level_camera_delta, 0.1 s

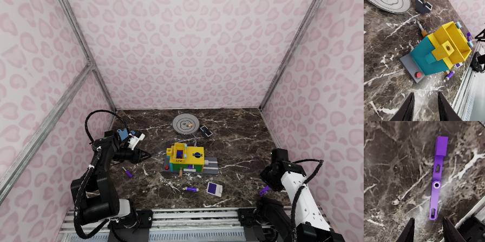R 431 798 284, 19 97 14, 63 -1 -78, 34. L -176 708 389, 78 58 25, 60 -56 -57, 33. Camera 874, 0 75 66, 100 0 0

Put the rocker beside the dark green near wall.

R510515489501512498501 L500500500500500500501
